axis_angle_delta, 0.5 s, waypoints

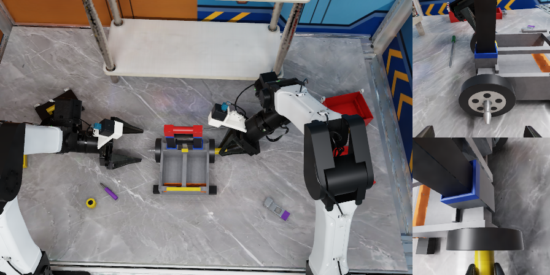R 333 -95 43, -26 70 -67, 93 1 -36, 16. L 335 124 50, 5 -98 -22, -100 -3 -8, 75. Camera -43 -40 890, 43 -1 -90, 2 -100 2

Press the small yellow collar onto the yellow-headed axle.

right position: 0.0 0.0 -0.6; rotation: 0.29 0.96 0.08 0.4; gripper: 0.1
left position: -3.5 2.2 1.5; rotation: 1.00 0.08 0.04 22.4; gripper: 7.2
